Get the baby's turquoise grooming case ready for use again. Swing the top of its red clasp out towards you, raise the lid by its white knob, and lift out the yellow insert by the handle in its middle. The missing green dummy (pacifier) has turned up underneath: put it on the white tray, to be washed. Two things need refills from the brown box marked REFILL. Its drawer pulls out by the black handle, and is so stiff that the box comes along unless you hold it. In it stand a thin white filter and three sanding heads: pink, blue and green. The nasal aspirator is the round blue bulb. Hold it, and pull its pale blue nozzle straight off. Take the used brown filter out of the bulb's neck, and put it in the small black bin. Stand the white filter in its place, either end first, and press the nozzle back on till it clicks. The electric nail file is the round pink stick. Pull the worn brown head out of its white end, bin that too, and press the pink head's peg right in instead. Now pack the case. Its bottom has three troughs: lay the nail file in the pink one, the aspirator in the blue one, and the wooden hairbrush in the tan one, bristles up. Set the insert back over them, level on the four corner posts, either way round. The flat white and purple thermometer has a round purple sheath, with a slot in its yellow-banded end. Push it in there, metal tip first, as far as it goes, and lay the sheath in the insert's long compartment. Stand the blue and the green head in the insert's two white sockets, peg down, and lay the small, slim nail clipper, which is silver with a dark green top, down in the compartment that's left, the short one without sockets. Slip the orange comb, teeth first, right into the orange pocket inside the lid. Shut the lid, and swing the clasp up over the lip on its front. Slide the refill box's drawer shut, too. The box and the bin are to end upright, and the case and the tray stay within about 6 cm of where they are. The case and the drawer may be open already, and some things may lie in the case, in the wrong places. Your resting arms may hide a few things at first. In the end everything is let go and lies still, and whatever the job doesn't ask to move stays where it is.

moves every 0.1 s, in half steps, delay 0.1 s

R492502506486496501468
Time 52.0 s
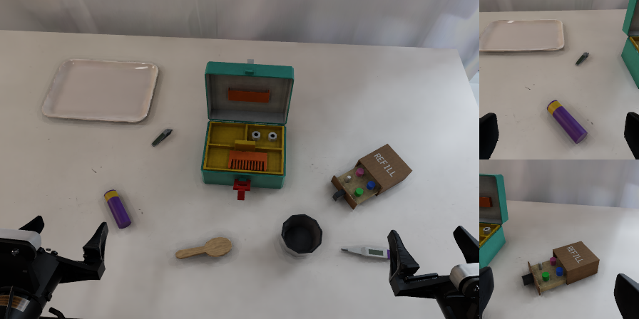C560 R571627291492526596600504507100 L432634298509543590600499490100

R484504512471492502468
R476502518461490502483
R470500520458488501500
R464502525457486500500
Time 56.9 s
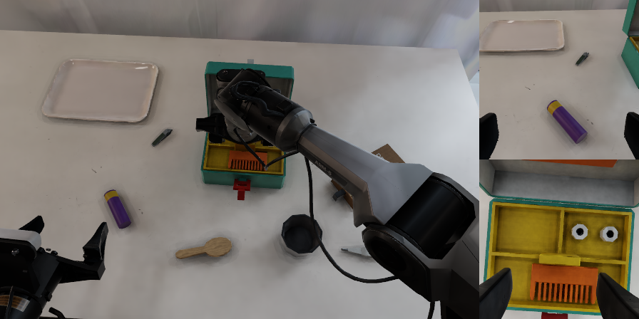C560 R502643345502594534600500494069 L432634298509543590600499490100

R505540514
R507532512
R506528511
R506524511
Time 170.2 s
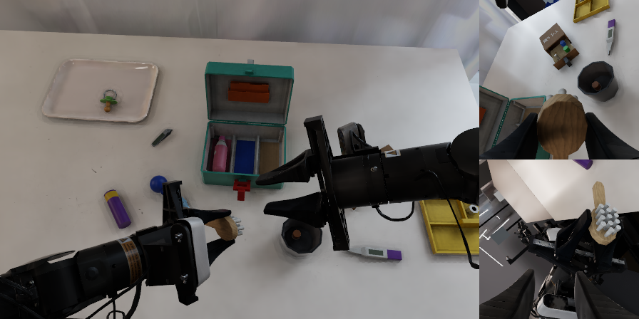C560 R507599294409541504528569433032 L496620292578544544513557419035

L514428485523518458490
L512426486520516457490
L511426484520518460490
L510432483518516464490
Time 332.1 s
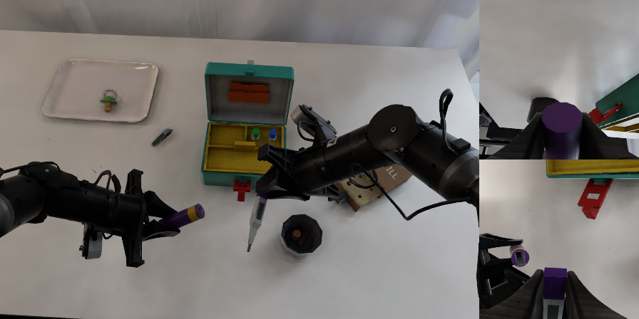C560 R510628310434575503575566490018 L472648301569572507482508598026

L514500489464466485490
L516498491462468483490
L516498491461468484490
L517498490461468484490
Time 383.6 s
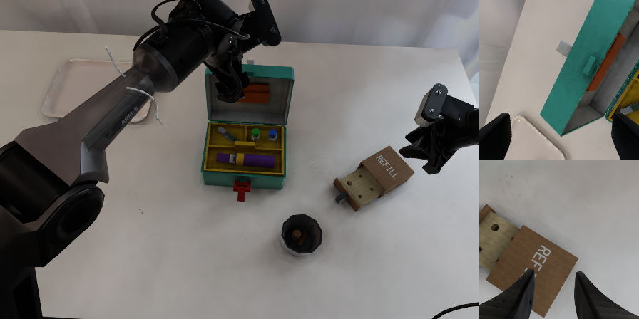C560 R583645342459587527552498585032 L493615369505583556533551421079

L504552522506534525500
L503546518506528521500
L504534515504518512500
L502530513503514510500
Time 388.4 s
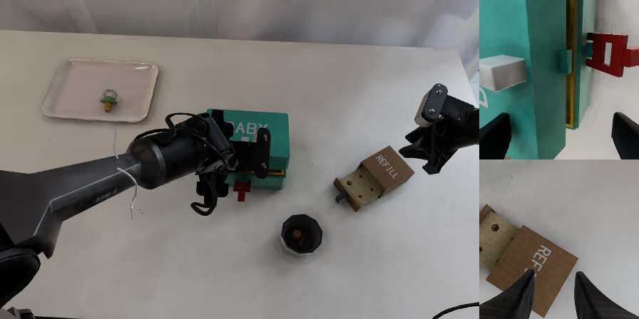C560 R583645342459587527552498585032 L490647331503592539493539408079

L502550476492498499500
L504530485
L502522486
L500522487
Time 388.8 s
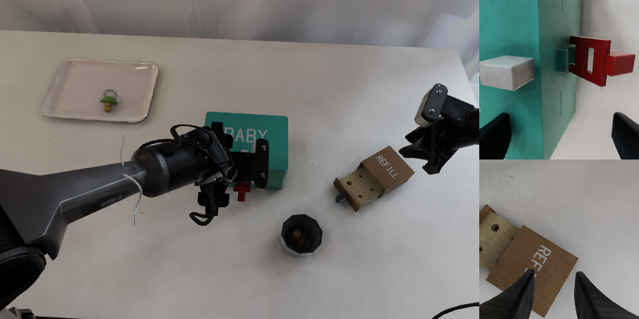C560 R583645342459587527552498585032 L490652329504593537495537407079

L501494484
L501464482
L510464453500502503500
L518464434506502501500
L520474430507500500500
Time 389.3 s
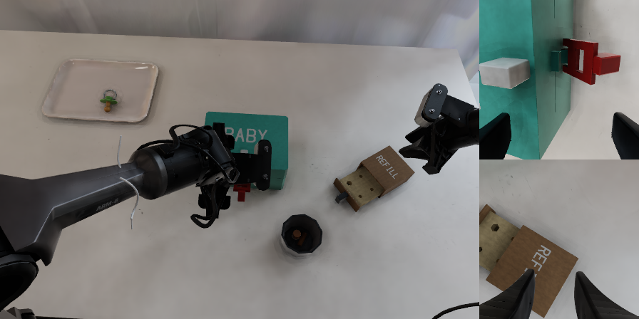C560 R583645342459587527552498585032 L492649326504593537494537407079

L508486454
L510494467504496502500
L514498472
L517500472
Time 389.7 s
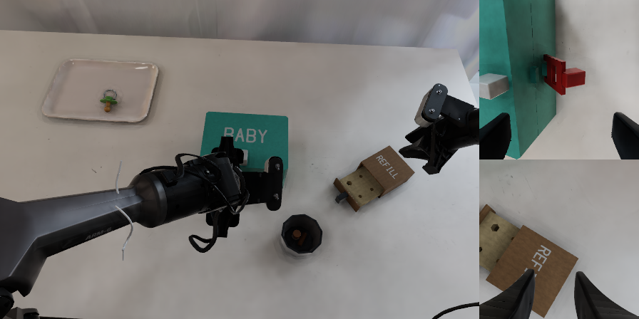C560 R583645342459587527552498585032 L496647319505591540494540409079

L515502476502498503500
L511502482
L509504486
L509504486
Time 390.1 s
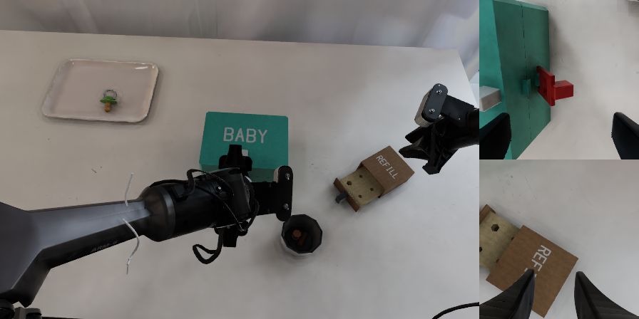C560 R583645342459587527552498585032 L499647315505591542494542409079

L509502486
L509502486501498502500
L504502489
L501500494
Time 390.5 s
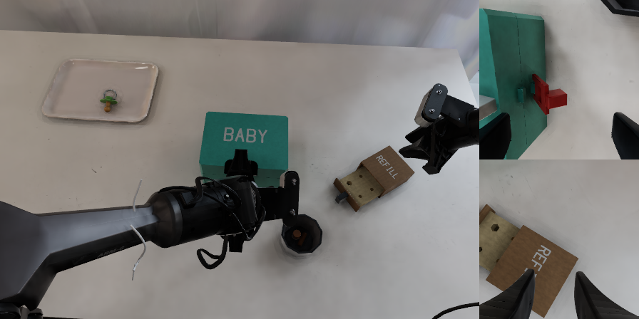C560 R583645342459587527552498585032 L501647314506590542495543410079

L496502495
L495502496
L496502495
L496500495
L498500497
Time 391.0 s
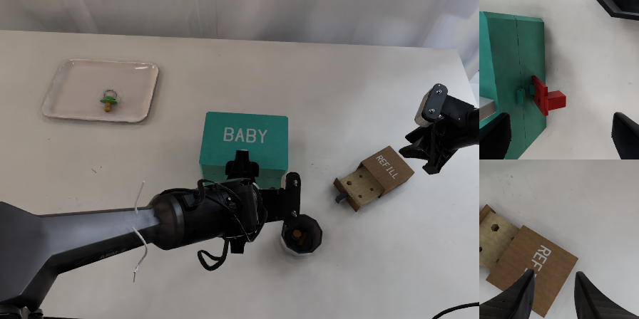C560 R583645342459587527552498585032 L502647313506590543495543410079

hold
hold
hold
hold
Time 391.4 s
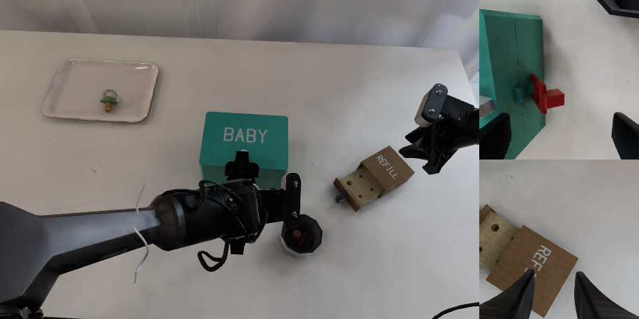C560 R583645342459587527552498585032 L501647313505590543495543410079

L500500500500500500460
L500500500500500500460
L500500500500500500460
L500500500500500500460
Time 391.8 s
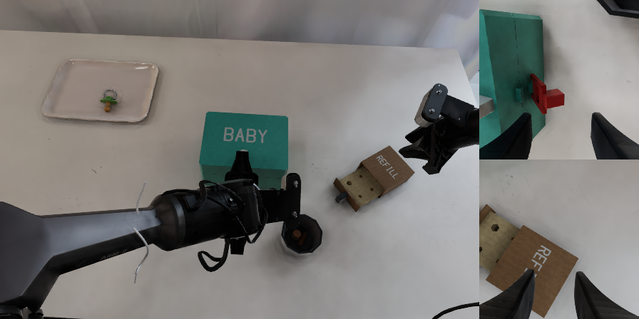C560 R583645342459587527552498585032 L501647313505590543495543410039

L500500500500500500467
L500500500500500500485
hold
hold
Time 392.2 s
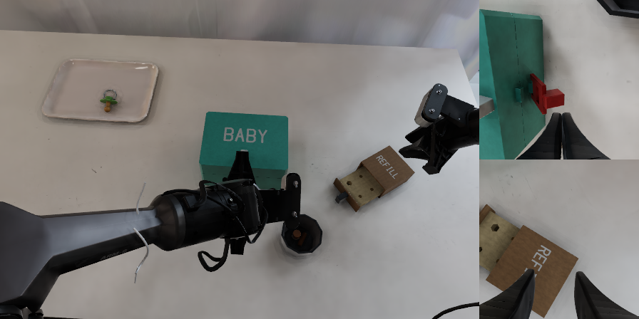C560 R583645342459587527552498585032 L501647313505590543495543410000

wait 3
L500524503
L499546506500500503500
L496564508
L497572510
L500572510499500498500
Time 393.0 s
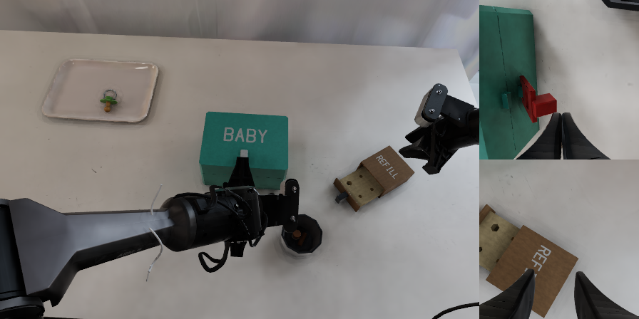C560 R583645342459587527552498585032 L501654314502591542494542410000

L500570513
L499546508
L499524506
L501494512
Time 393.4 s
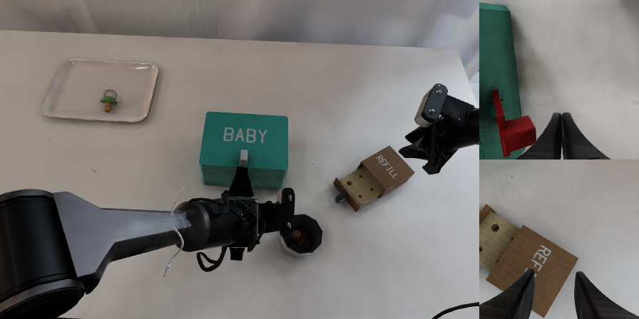C560 R583645342459587527552498585032 L501664315501591542494542410000

L502478519
L502464523
L501456524
L499454528
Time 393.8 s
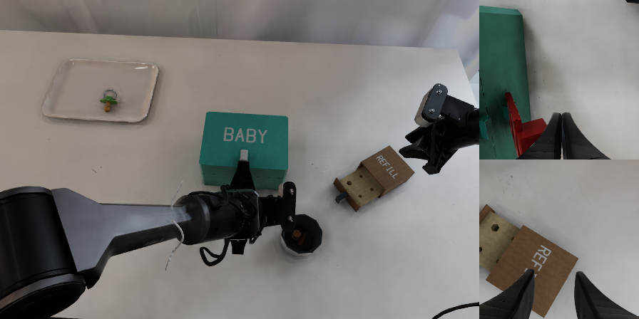C560 R583645342459587527552498585032 L501662317502591542494542409000

L499452536
L502458546
L500464553
L498476537
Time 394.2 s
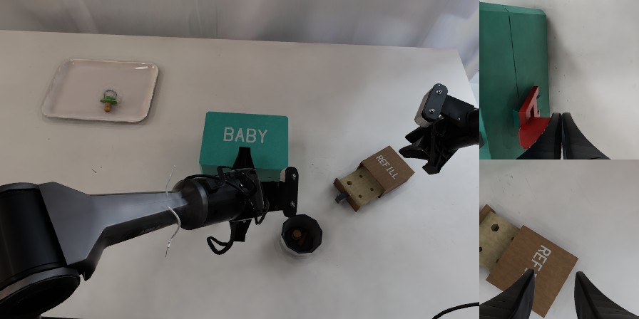C560 R583645342459587527552498585032 L502656322502591541494541409000

L497488520
L496496511
L496496511
L496496498
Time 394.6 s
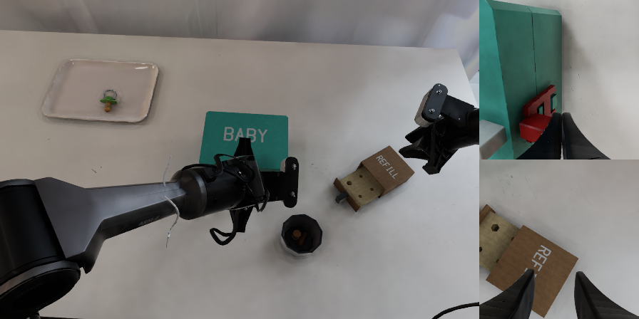C560 R583645342459587527552498585032 L502654324502591541494541409000

L495496486
L494496479
L496496481
L498494481
L499494478
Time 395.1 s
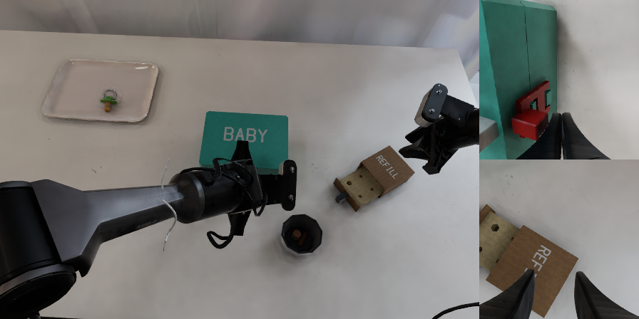C560 R583645342459587527552498585032 L501655323501591541494541409000

L498494477
L499494476
L499494476
L498494481
